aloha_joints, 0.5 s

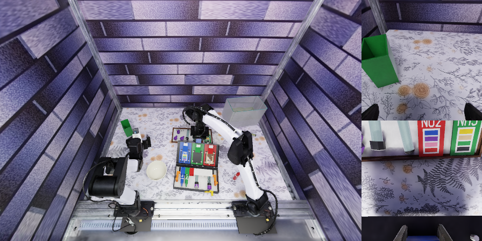R joints 37 131 129 -90 0 42, 346 -43 128, -3 -2 -100, -9 -100 2, 32. L joints -1 86 20 45 -11 -2, 380 330 101, 92 17 -34, 17 -98 -4, 94. Camera -143 68 886, 65 0 -76, 0 -100 0
[-0.015, 1.504, 0.351, 0.780, -0.191, -0.041, 1.00, 0.648, 2.292, 2.258, -1.569, -0.006, 0.735, 0.34]

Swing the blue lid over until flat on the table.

[-0.015, 1.504, 0.351, 0.780, -0.191, -0.041, 1.00, 0.601, 2.475, 2.286, -1.466, -0.071, 0.661, 0.30]
